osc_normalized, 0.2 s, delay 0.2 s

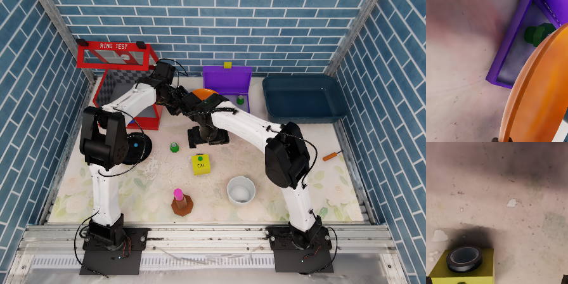R 318 0 93, 14 1 -99, 15 -99 1, 90. L 489 74 100, 31 -54 -78, 41 -67 62, 4. Camera -118 -8 833, 51 -1 -86, -1 -100 1

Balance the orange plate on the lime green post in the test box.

[-0.033, 0.094, -0.031, -0.001, 0.086, 0.030, -0.95, -0.036, 0.175, 0.057, -0.018, -0.011, 0.210, 1.00]
